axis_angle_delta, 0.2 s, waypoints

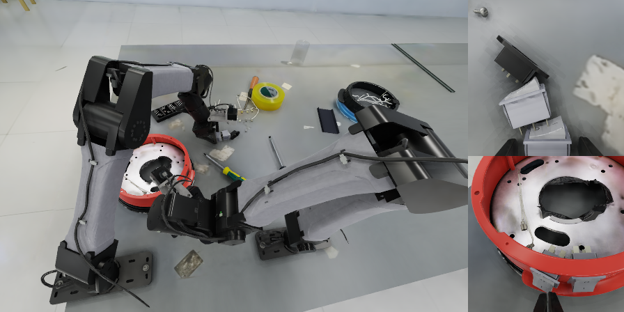R 131 75 67, 60 46 -66, 58 -81 -4, 3. L 380 -71 18, -13 -44 -89, -96 27 1, 50. Camera -80 1 555, 55 -18 -81, -19 -98 9

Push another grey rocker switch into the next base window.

right position: -0.5 -0.8 -0.6; rotation: -0.20 -0.06 -0.98 10.2; gripper: 0.3
left position: 0.0 0.0 0.0; rotation: -0.97 0.15 0.17 0.1; gripper: 5.0
